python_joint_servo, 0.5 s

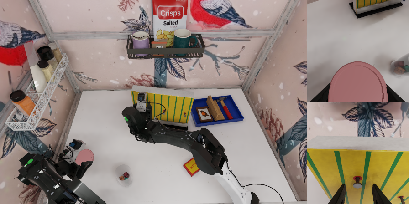R joints 56 137 111 3 64 20, 460 104 199, 97 -17 -18, -17 -99 2, 43. L joints 56 65 43 -68 49 90, 194 363 150, 62 -42 -66, -56 -83 0, 74. Camera -121 64 888, 65 0 -76, -2 -100 -1
right.servo_j([0.982, 2.391, 1.937, 0.051, 1.121, 0.341])
right.gripper.move(0.043)
left.servo_j([0.979, 1.141, 0.751, -1.187, 0.860, 1.579])
left.gripper.move(0.074)

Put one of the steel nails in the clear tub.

right.servo_j([0.978, 2.393, 1.937, 0.079, 1.100, 0.319])
right.gripper.move(0.038)
left.gripper.move(0.060)
